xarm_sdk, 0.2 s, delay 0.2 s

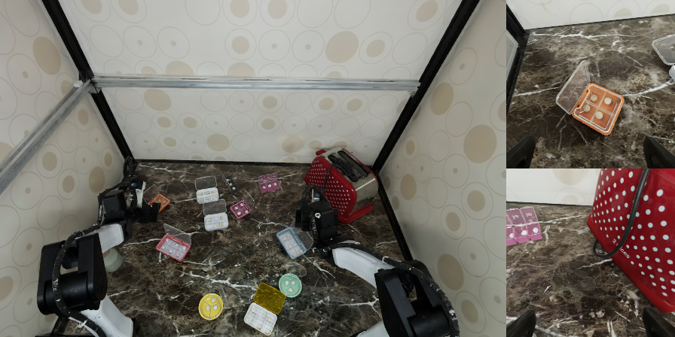R 418 -222 121, 85 -7 -52, -3 -100 7, 94. L 448 392 94, 81 -3 -59, -9 -99 -7, 94. Camera -89 -8 900, 67 0 -74, 2 -100 1
right.set_servo_cartesian([418.5, -222.1, 120.6, 172.1, -58.2, 4.7])
right.set_gripper_position(850)
left.set_servo_cartesian([448.0, 392.2, 93.8, -173.3, -53.7, -10.6])
left.set_gripper_position(850)

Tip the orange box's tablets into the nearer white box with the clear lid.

right.set_servo_cartesian([440.4, -163.0, 120.7, 172.3, -55.6, 5.1])
right.set_gripper_position(787)
left.set_servo_cartesian([455.1, 403.2, 65.0, -179.6, -47.7, -20.9])
